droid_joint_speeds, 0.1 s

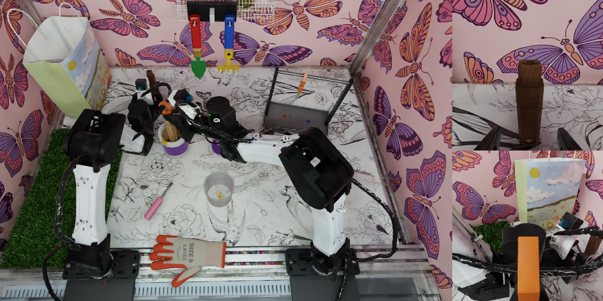R joints 43 116 69 38 -24 -4, 377 128 194, 39 91 -13, 92 -40 -1, 10. L joints -12 138 65 67 -12 -1, 577 226 69, 100 2 -9, 2 -100 0, 51. Camera -93 -21 849, 47 -2 -88, -2 -100 2

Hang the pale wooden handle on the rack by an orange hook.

[0.00, 0.11, -0.05, 0.15, 0.00, 0.00, 1.00, 0.00, 0.00, 0.00, 0.00, 0.00, 0.00, 0.46]
